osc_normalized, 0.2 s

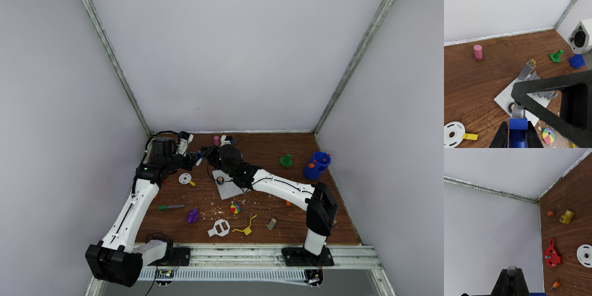R 361 143 309, 72 66 -23, 2 -34 -94, 8. L 332 171 301, 63 -57 -53, -51 -82 27, 19. Camera -130 49 910, 64 2 -77, 0 -100 -2

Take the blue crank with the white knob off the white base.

[0.000, 0.000, 0.000, 0.000, 0.000, 0.000, 1.00, -0.005, -0.001, -0.006, 0.002, 0.003, -0.001, 0.94]
